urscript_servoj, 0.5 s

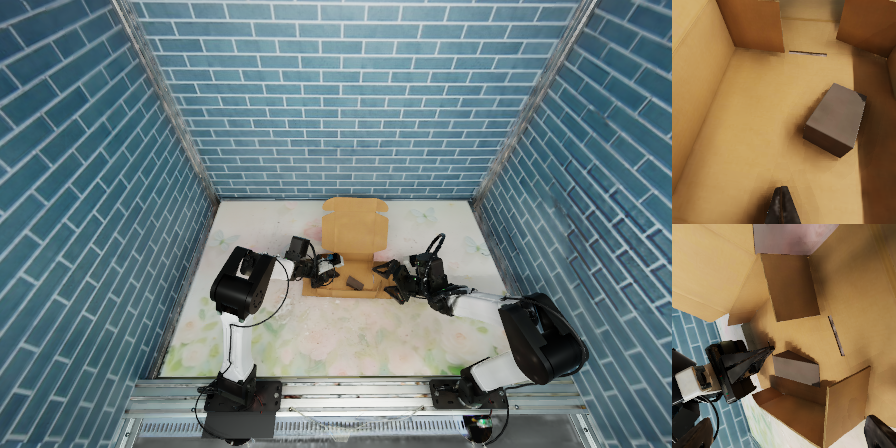R joints 21 86 32 16 -29 68, 315 -98 80, 46 70 -55, -31 -45 -84, 91. L joints -19 118 58 6 46 50, 368 53 15, 15 -81 -57, -99 -16 -4, 0. Camera -121 66 888, 64 -1 -77, -1 -100 1
servoj([0.3672, 1.5060, 0.5500, 0.2867, -0.5062, 1.1909]) # right
rq_move(3) # right
servoj([-0.3245, 2.0660, 1.0159, 0.1084, 0.7955, 0.8756]) # left
rq_move(255) # left

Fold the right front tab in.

servoj([0.3888, 1.5792, 0.6114, 0.2963, -0.5165, 1.1979]) # right
rq_move(0) # right
servoj([-0.3291, 2.0994, 1.0013, 0.0764, 0.7314, 0.8792]) # left
